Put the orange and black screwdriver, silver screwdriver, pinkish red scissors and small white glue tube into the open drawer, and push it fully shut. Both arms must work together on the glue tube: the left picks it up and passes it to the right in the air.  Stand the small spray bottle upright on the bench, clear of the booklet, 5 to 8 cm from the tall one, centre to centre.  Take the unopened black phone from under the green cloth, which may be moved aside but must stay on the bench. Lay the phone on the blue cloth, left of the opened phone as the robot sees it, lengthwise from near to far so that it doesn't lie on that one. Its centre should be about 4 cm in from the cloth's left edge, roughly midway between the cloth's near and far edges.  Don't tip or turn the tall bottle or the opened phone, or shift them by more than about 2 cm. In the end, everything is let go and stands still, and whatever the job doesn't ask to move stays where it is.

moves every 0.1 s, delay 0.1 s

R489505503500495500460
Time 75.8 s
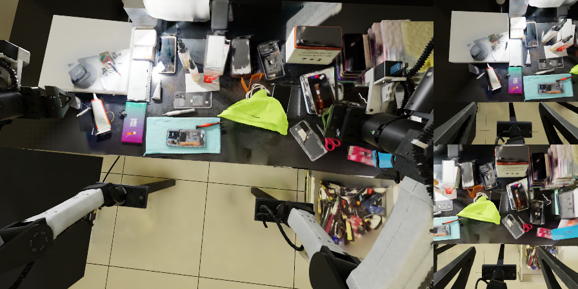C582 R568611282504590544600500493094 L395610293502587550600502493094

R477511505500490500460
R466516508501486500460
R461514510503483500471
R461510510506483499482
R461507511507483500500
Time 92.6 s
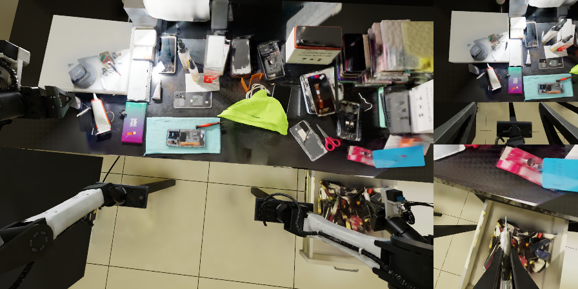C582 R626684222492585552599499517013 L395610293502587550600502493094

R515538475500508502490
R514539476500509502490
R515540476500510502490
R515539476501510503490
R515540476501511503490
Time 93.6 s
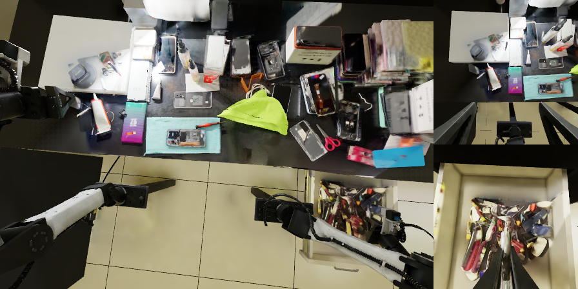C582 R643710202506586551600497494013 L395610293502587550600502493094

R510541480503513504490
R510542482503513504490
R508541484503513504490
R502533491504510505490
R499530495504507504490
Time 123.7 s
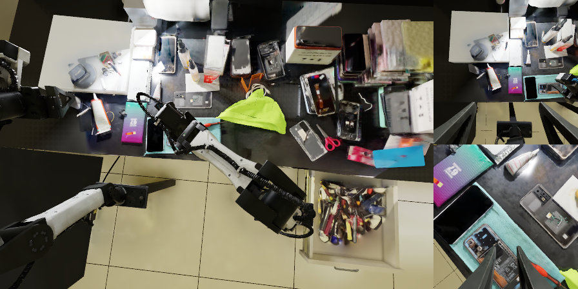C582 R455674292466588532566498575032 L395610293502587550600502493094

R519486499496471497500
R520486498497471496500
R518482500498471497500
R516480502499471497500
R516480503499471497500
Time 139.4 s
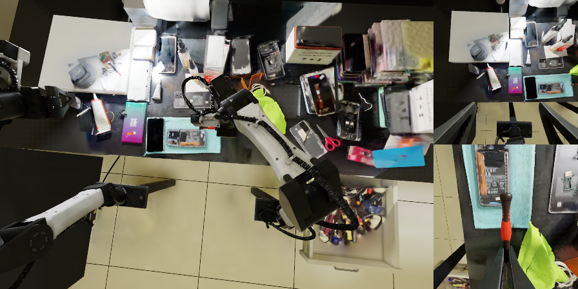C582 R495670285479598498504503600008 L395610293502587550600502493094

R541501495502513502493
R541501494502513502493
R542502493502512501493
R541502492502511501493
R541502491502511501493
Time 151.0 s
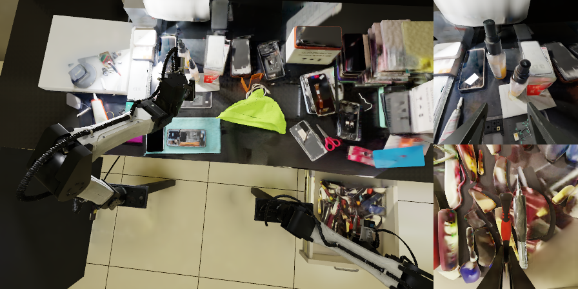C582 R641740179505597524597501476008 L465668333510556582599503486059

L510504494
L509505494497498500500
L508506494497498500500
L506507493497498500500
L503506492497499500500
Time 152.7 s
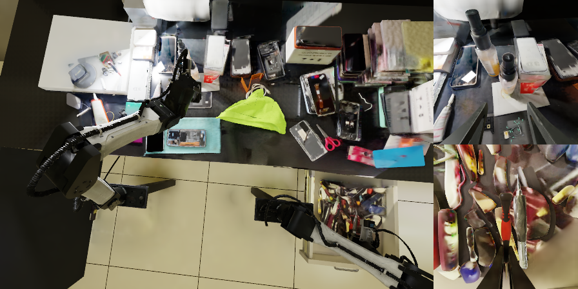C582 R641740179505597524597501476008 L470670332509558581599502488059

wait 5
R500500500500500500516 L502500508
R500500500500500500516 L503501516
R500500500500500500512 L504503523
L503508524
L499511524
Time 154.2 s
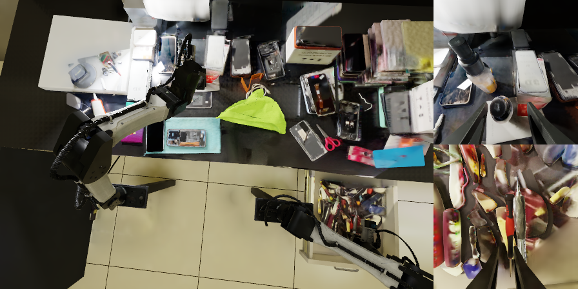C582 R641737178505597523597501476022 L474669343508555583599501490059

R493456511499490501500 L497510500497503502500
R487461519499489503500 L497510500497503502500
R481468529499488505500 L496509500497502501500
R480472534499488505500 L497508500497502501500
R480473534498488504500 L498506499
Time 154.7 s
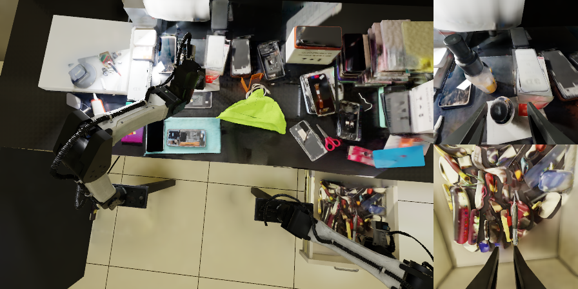C582 R640719183506597522599498483022 L473670344509557582599501488059

R482472531497489503500 L500505498
R483472529497490503500 L500503498500500501460
R483472529497490503500 L500502499500500500460
R482472529497491503500 L500501499500500500461
R480473530497491503500 L500501499500500500469
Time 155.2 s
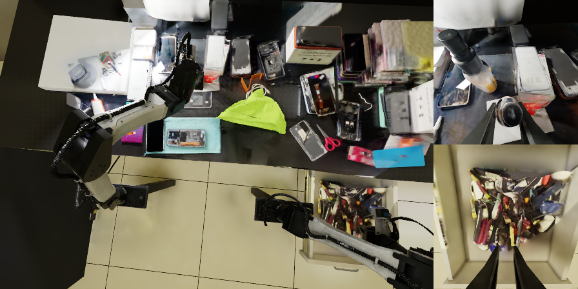C582 R635708196503598521600498496022 L473671344510558581599501487033

R480473529497492504500 L500501499500500500469
R481473529497493504500 L500501499500500500469
R480474529497493504500
R479474529497493504500
R478474529496493505500 L500488499
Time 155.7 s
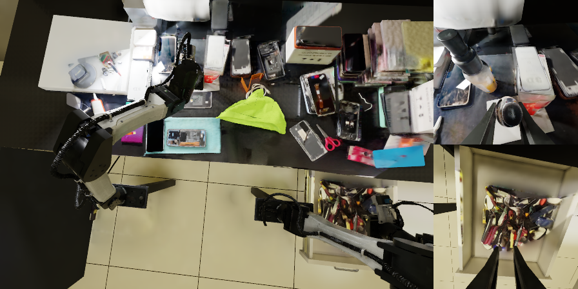C582 R630696208502598520600496507022 L473671344510558581599501487033

R479474528496494505500 L500475499
R477476529496494505500 L500476499
R476478529496494505500 L500476499
R475480530496494505500 L500476499
R475482531496495505500 L500476499
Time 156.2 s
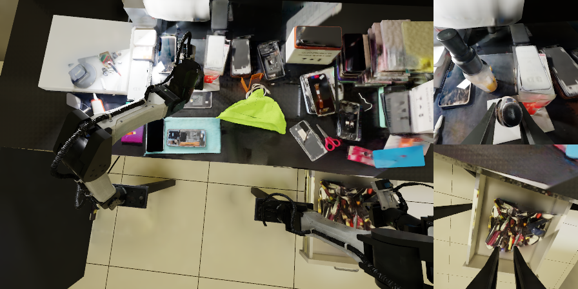C582 R625685221501598518598496518022 L473671343509559580599502487033

R475484531496495504506 L500476500
R475486531495495504506 L501476500
R476489531495495504500 L502477501
R476490532495495503500 L504477504504500497490
R477492532495495503500 L505480506505500497490
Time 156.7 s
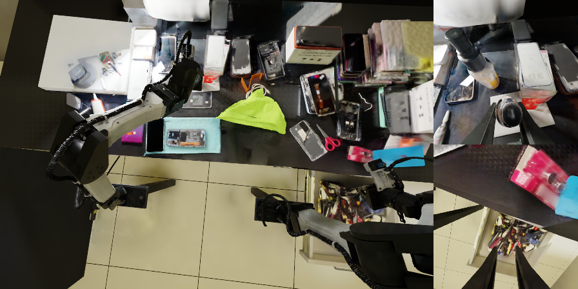C582 R618678237498599516596498529028 L472669342508561578599504487033

R478493532495496502500 L504486505504500497490
R480494532495496501500 L503493504503500498490
R482494533495496500500 L502497502
R484493534495496499500 L502498502
R486492535496496498500 L501498502
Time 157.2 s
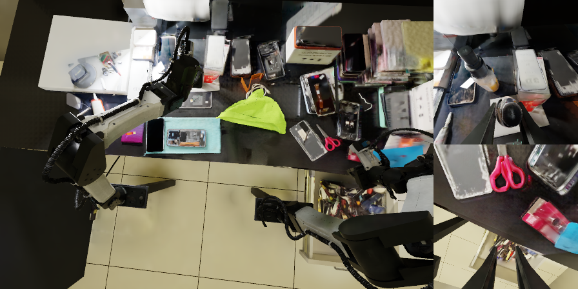C582 R608676252494599512592501539028 L473666343509560580599503487033

R489490536497497497500 L501498503
R491491537497497497500 L501498502
R490492537496497498500
R490494538496496499500
R488498538495496499500
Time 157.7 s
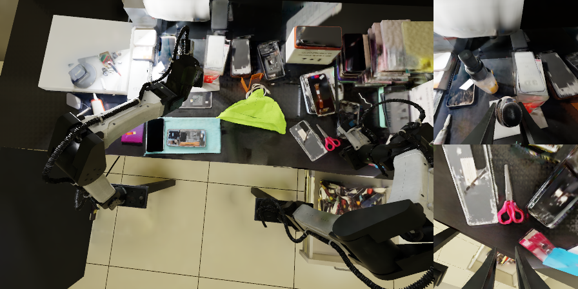C582 R601672267495599511588499547028 L473664343510558581599502487032

R488499536494496499500 L499502500
R493500524495498499500 L499502499
R496504521495498499500 L499503499
R497508519495498499500 L499503499
R496509522495497498500 L499503499
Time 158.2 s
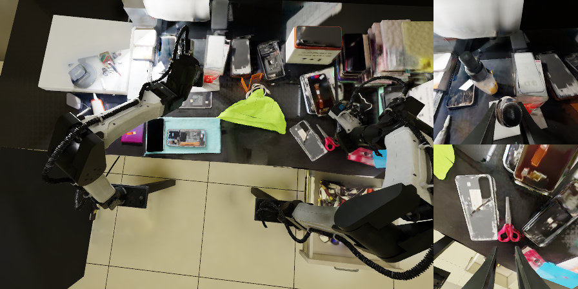C582 R595672279495599509585500552028 L473664344510558581599501487032

R497508518496497498500 L499502499
R501510512497499498500 L499503499
R505512508498500498500 L499502499
R506515508498500498500 L499502499
R506516509499499497500 L499502499
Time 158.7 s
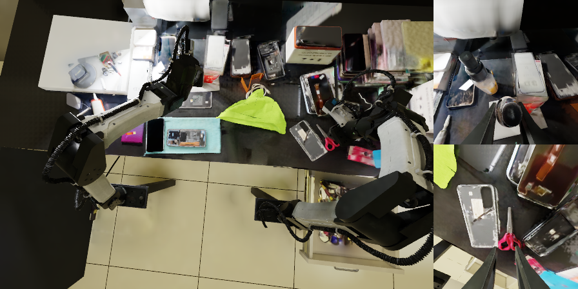C582 R592674282493600506584502554028 L473664344510558581599501487032

R506517510499499497500 L498503499
R505518509499499497500 L499502499
R504520508499499497500 L499502499
R504519506498500497500 L499502499
R504516506498500497500 L498502500
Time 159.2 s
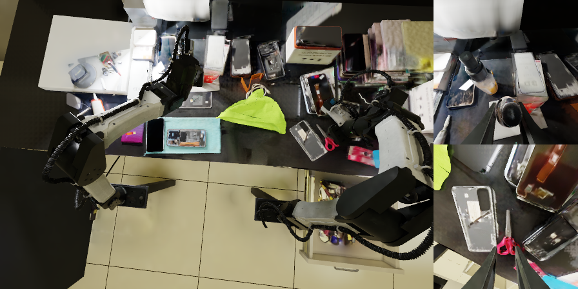C582 R592676283494600506584502554028 L473664344510558581599501487032

R505513506 L499502499
R505512506 L499502499
R505512505
R504512505
R504509504
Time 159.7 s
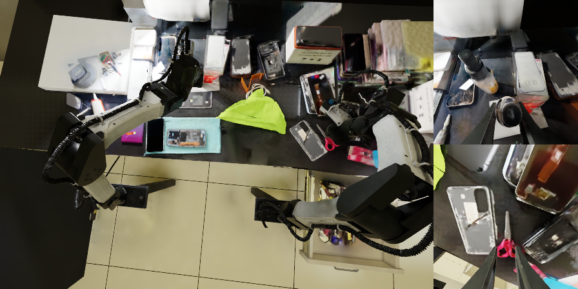C582 R593678284494600505584502554028 L473665343510558581599502487032

R503504503
R503501502
R501500501
hold
hold
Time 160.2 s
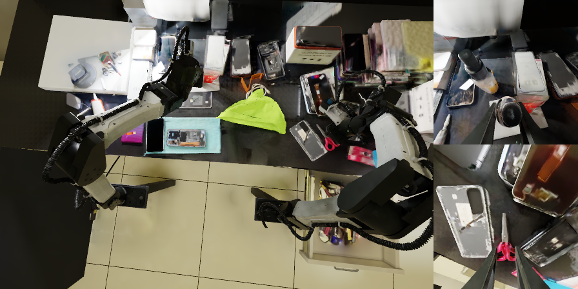C582 R594680285496600505584500554028 L473665343510558581599502487032

hold
R500509501500498501500 L489500500
R499518502 L478500499
R499525502500496501500 L467499500
R498528502501495501500 L463494505
R499518503502496500500 L477489507503501496490
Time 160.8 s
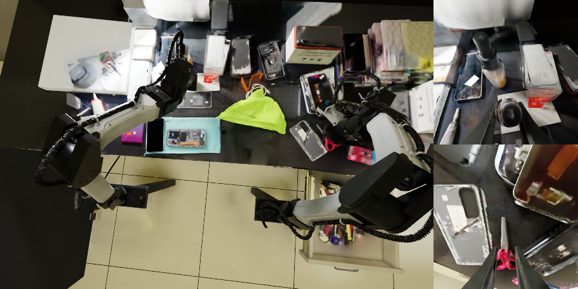C582 R594686285496600503584502554028 L465668341506560579599505488032

R500509504502496500500 L485490508503502496490
R500503504502496500500 L490493508502504496490
R499503503502496500500 L489496507502504497490
R499503503502496500500 L490495507501503497490
R499503503502496500500 L495497506502503497490
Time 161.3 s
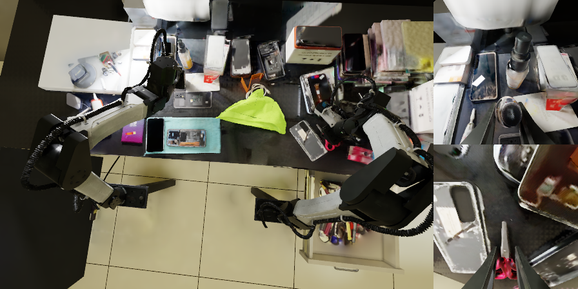C582 R593688285495600503584502555028 L455668343505560580599505490032

R499503503502496500500 L501498505502504496490
R499503503502496500500 L501501504502504496490
R499503503502496500500 L501500504502503496490
R499503503502496500500 L501501504502503497490
R499503503502496500500 L503503504501503497490
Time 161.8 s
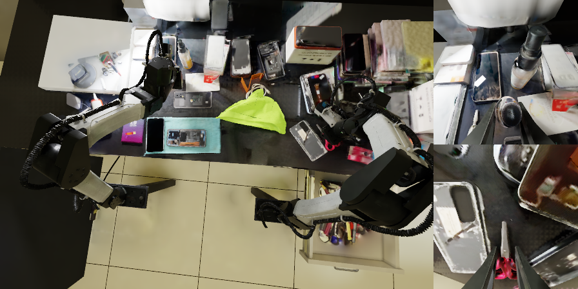C582 R593688285495600503584502555028 L454669344506559580599504489032

R499503503502496500500 L503505504501502497490
R499503503502496500500 L503508504500502497490
R499503503502496500500 L502509503500502497490
R499503503502496500500 L502509503499502498490
R499503503502496500500 L502510502499502498490
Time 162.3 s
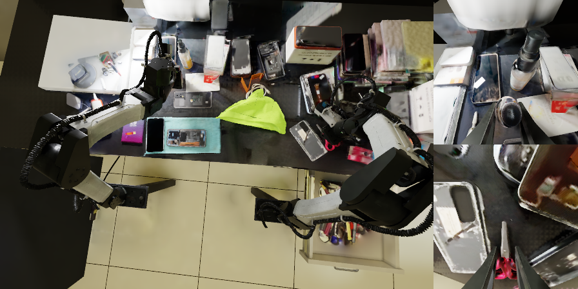C582 R593688285495600503584502555028 L454669344507557582599503489032

R499503503502496500500 L502509503499502498490
R499503503502496500500 L502509502499502498490
R499503503502496500500 L502510502498502498490
R499503503502496500500 L501510501
R499503503502496500500 L501510501
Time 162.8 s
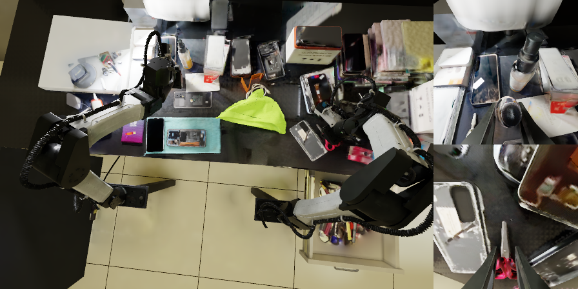C582 R593688285495600503584502555028 L454669345509557582599502488032

R499503503502496500500 L501508500
R499503503502496500500 L501504500
R499503503502496500500
R499503503502496500500
R499503503502496500500
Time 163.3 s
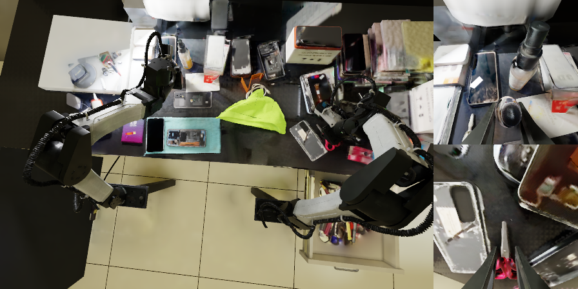C582 R593688285495600503584502555028 L454671345510558581599501487032

R499503503502496500473 L500500500500500500527
R499503503502496500473 L500500500500500500527
R498502501501496500488 L500500500500500500523
R497502499500497501488
R497502499500498501488
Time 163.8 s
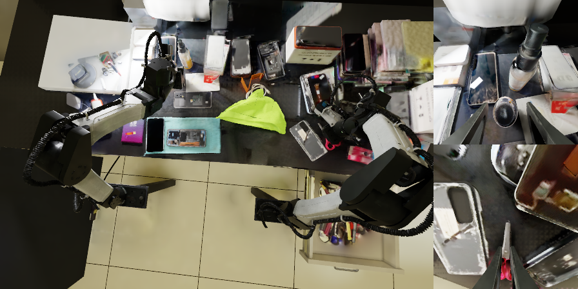C582 R594688285496600504583501556013 L454671345510558581599501487058

R497502499
R497502499
R497502499
R497502499
R497502499
R497502499
R497502499 L498498488
R497502499 L497494477
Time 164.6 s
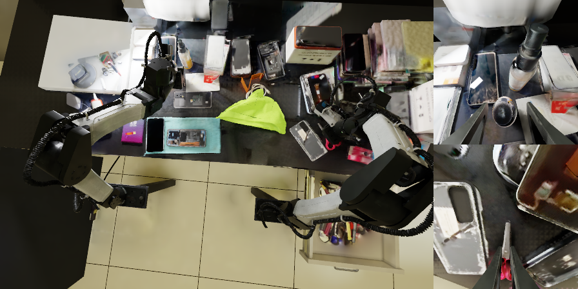C582 R594688285496600504582501557013 L454671345510558581599501487058

R497491499 L495489466
R497480499 L496474462503499499500
R498468500 L494466467501499498500
R498456500 L488471471498497499500
R501446497 L476485478489495501500
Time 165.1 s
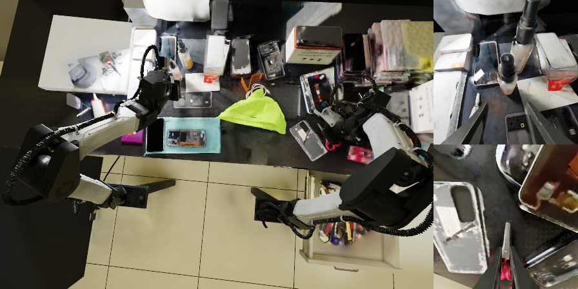C582 R594687285496600503582502557013 L451670333511560579599502485058

R502440492 L468499478480495503500
R504443482 L461507481474495504484
R506448474 L463503485474495502484
R506460476 L478496487481497500492
R504469482 L484502485482498500500
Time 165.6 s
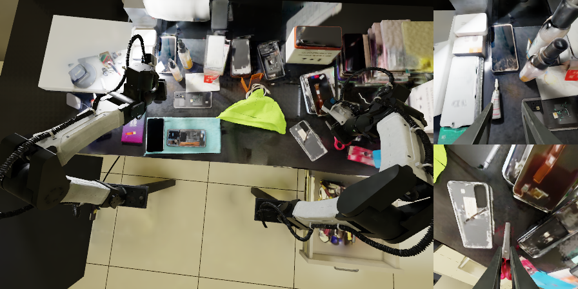C582 R595674283497600505581500559013 L439670330503576565600503491043

R501476490 L487509483482499501500
R500477494 L487509487484499501500
R501477495 L490512489488499501500
R501477496 L494513489491500501500
R501480497 L497512491494500500500
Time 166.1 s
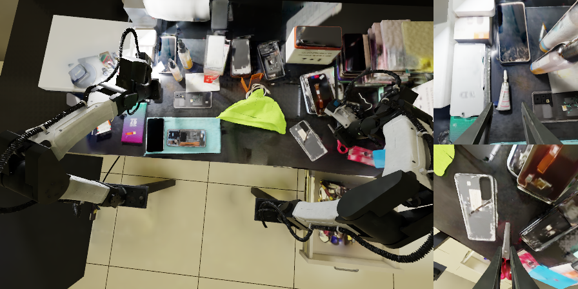C582 R595671281496600503581502559013 L434673327502584554600502493043

R500487497 L497511492495500500500
R498496497 L496512492496500501500
R498501497 L496514492496500501500
R499502499 L497515493497500501500
L498511495
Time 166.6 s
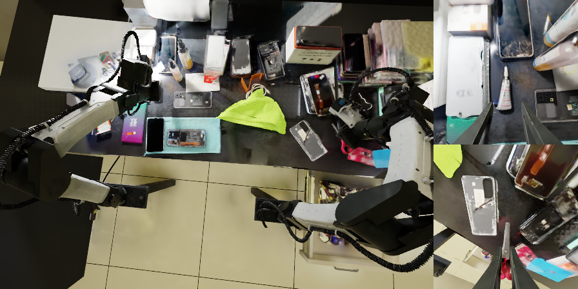C582 R595667280496600505581501558013 L433676326502586551600502493043

L498507496
L499503497
L499503497
L498503497
L498503496
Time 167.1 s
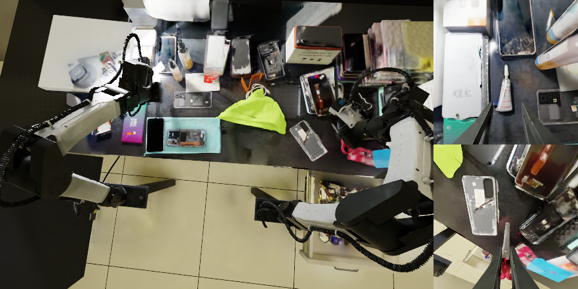C582 R595667280496600505581501558013 L433677326502586551600502493043

L498503497
L499501497
L500500499
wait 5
R506504489500503500490 L499508499
R511506477500507500490 L499517500499501500500
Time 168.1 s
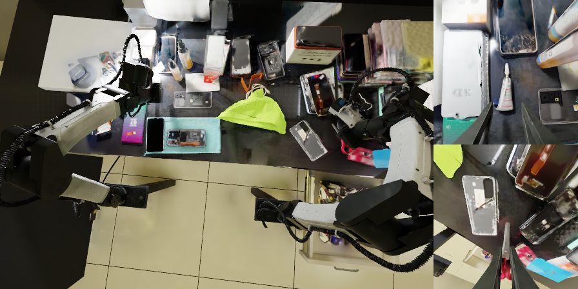C582 R596667280495600505582501558013 L433678325502587550600502493043

R516508466500510500490 L499525501
R518505463501511499490 L500527503500502500500
R519503465503510497490 L501517505
R518504466503509497490 L502505507503502499500
R518505465502508497490 L503498508504501499500
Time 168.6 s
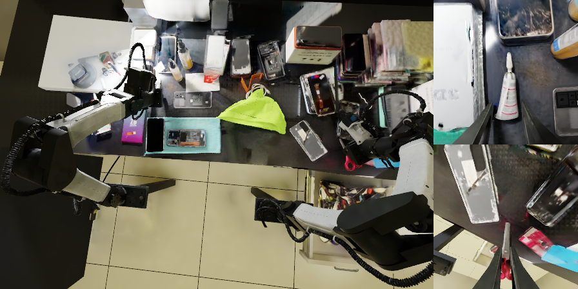C582 R602671265494600503590504543013 L432687323501589546600503492043

R518505466502508497490 L502497506504501499500
R519506465502508497490 L502498504
R519506465502508497490 L501499503
R519506465502508497490 L502498504
R518506465502508497490 L501498503
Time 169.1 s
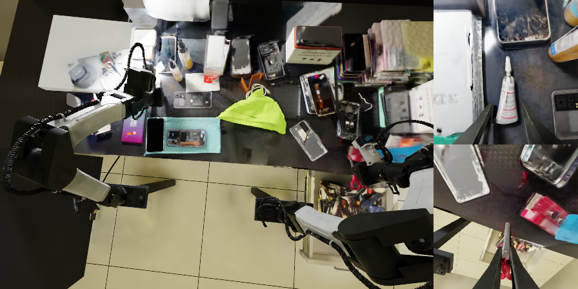C582 R610674249495600505597504526013 L432687325502587549600502491043

R518507465501508497490
R519508466501508497490
R519510467501508497490
R520514467501508498490
R519519467500508500490 L500500500499500500460
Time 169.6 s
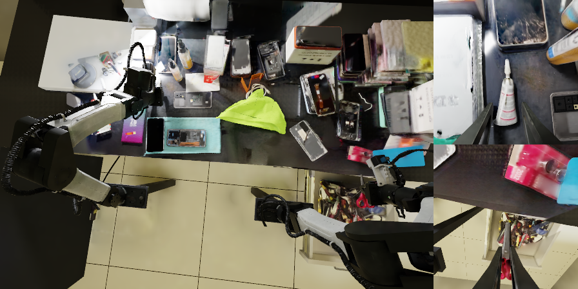C582 R618676234499600506600501508013 L432687325503587550600502491043

R519524468500508501490 L500500500499500500460
R520527470500508501490 L500500500499500500472
R523526471500508499490 L500500500499500500472
R525526473500508498490 L500500500500500500472
R528526473500509497490
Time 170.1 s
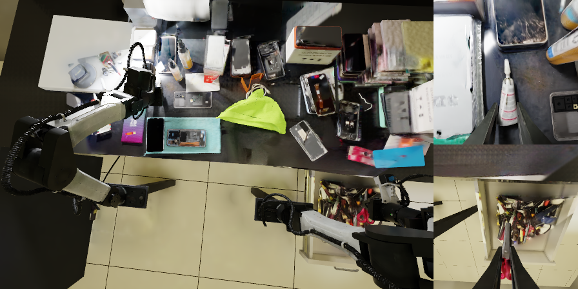C582 R624685220497600506600503492013 L432687325503587550600502491029

R531526474500509497490
R534526474500509496490
R534526474500510496490 L500490500
R532527473500511497490 L500480500
R531527473500511497490 L500469499
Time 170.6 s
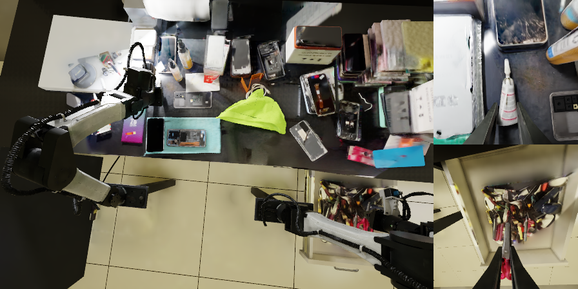C582 R633696209498600507597503478013 L432687325503587549600502491029

R531527473500512497490 L500458498
R531528473500513497490 L501451493
R530528473500513498490 L502450487
R530529473500514498490 L503457478
R528529473500514499490 L504463472
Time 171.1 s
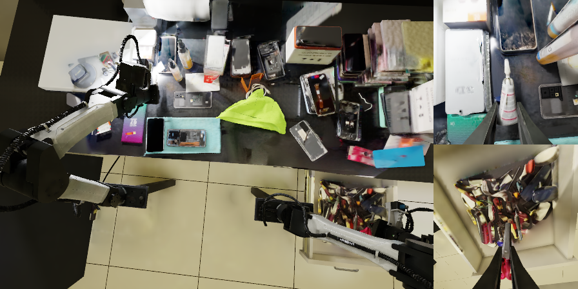C582 R643706197500600507593502463013 L432676323503587549600502491029

R527530473500514499490 L505475476
R526530473500514499490 L503486481
R525531473500514499490 L499497486498498501490
R525531473500514499490 L498500488498497501490
R525531473500515500490 L499498490498497501490
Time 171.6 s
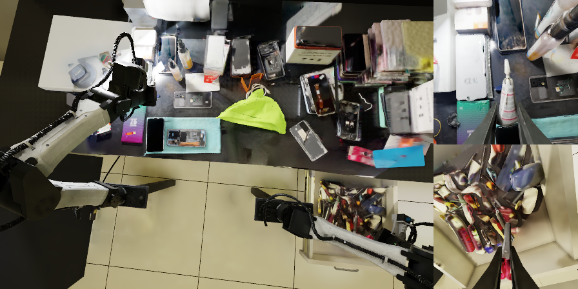C582 R653717186502600506585501448013 L433669319504586550599501489029

R524532473500515500490 L499496493
R520534475500515501490 L499494497
R514535479501514502490 L498495500
R506528487501511503490 L499497501
R501527492501507504490
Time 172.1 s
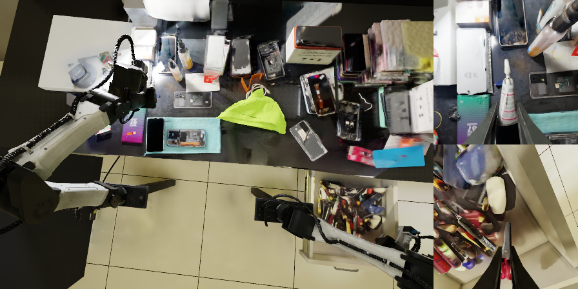C582 R664728175507600505576498435013 L433668317503587549600501492029

R499525495501504504490
R500526495501503504490
R495523497501503505490
R493521498501502505490
R492519500501502505490
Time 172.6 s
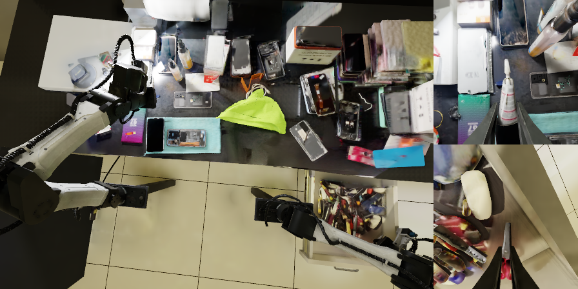C582 R667735172508600504573497432013 L433668317502587549600502492029

R494519500501502504490
R493519500501502504490
R493520500501502504490
R494519499501502504490
R495518499501501504490
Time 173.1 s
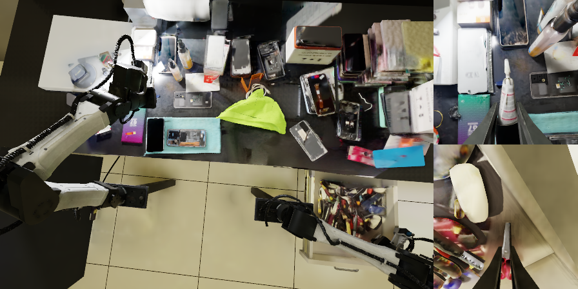C582 R667738171507600504573498432013 L433668317502587549600502492029

R494515500501501504490
R492513501501501504490
R490511502501501504490
R490511503501501504490
R490511503501501504490
R490511503501501504490
R490511503501501504490
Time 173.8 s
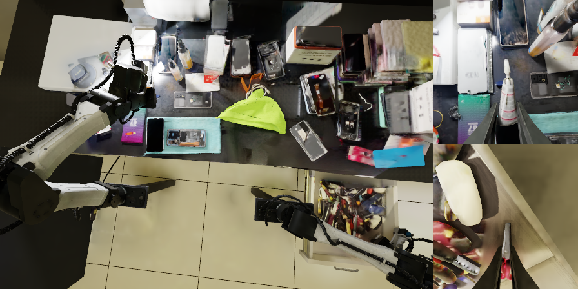C582 R668740170507600504573498431013 L433668317502587549600502492029

R492509502501501504490
R494505501500501503490
R494505501
R495505500
R495505500
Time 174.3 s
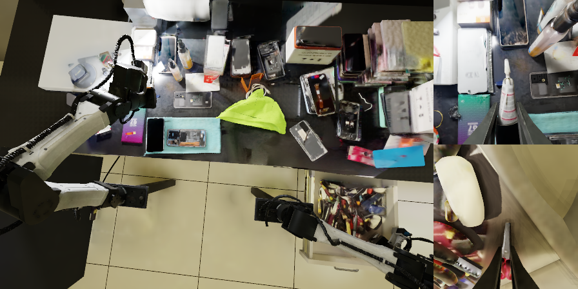C582 R667741171506600506572500431013 L433668317502587549600502492029

R495505501
R496504501
R496504500
R496504500
R496504500
R496504500
R496504500
R496504500
R496504500
R496504500
R496504500
R496504500500500502516
R496504500500500502516
R496504500500500502513
R496504500
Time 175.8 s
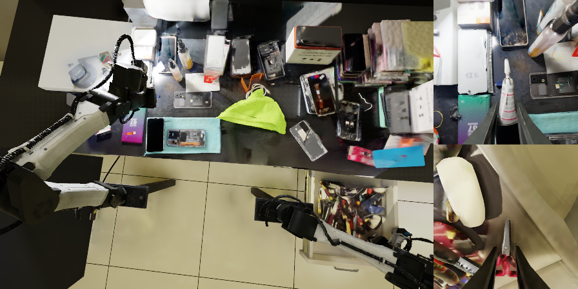C582 R667741171505600506572501430027 L433668317502587549600502492029

R496504500
R496504500
R497504500
R496504500
R496504500
R496504500
R496491500500499502500
R496478500501499504500
R496464500503498505500
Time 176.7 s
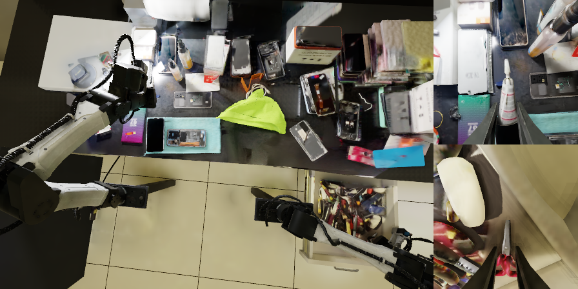C582 R666741171505600507572501430027 L433668317502587549600502492029

R496450500504498506500
R500440503505497504500
R504430505505497501500
R504426512505497498500
R512431508503497494500
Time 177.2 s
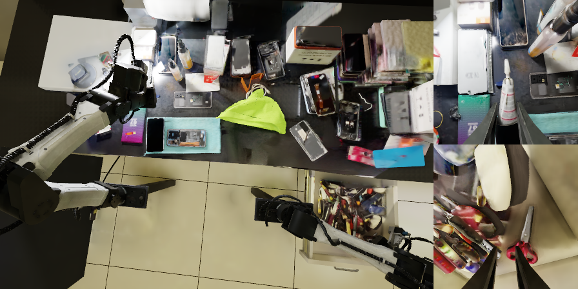C582 R658735174489599512570516431027 L433668317502587549600502492029

R508434515504497494500
R501441523505497495500 L510499495499502497490
R492444533507496498500 L521497490498504493490
R493442538507496497500 L532495484496506490490
R497440540507497495500 L539493480495507487490
